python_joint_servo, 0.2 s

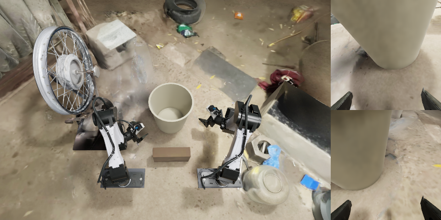R joints -16 138 47 44 -54 -43, 414 -224 179, 61 67 -42, 75 -66 4, 91. L joints 13 146 28 72 54 53, 325 188 151, 59 -69 -42, -80 -55 -22, 91. Camera -98 26 1213, 47 1 -88, 0 -100 -1
right.servo_j([-0.279, 2.405, 0.820, 0.768, -0.943, -0.749])
right.gripper.move(0.091)
left.servo_j([0.236, 2.551, 0.492, 1.257, 0.950, 0.928])
left.gripper.move(0.091)

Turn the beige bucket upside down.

right.servo_j([-0.271, 2.596, 0.879, 0.899, -1.110, -0.960])
right.gripper.move(0.092)
left.servo_j([0.232, 2.717, 0.699, 1.273, 1.127, 0.976])
left.gripper.move(0.092)
